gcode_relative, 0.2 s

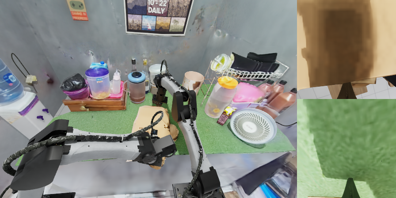R 496 -202 19, -1 6 -100, -26 -96 -6, 0. L 147 -122 42, 29 -16 -94, -28 -96 8, 0. Camera -83 -65 637, 73 -8 -67, -8 -100 4

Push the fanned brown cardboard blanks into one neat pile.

T1 G91 G1 X-0.1 Y0.0 Z1.2 A-0.1 B-0.1 C0.0 S0.0
T2 G91 G1 X0.3 Y-0.5 Z0.0 A-0.4 B0.0 C-0.1 S0.0
